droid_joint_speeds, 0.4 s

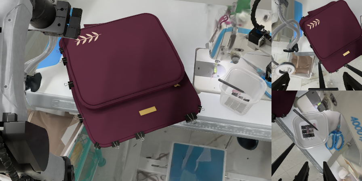R joints 0 88 80 -63 -9 -54, 338 -222 184, 32 15 -94, 80 -57 18, 26. L joints 12 76 99 -84 6 11, 275 290 317, 49 0 -87, -1 -100 -1, 93. Camera -211 28 821, 57 10 -82, 17 -99 0

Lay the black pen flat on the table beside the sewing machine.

[0.20, 0.21, -0.32, 0.54, -0.06, -0.71, 0.78, 0.00, 0.00, 0.00, 0.00, 0.00, 0.00, 0.00]
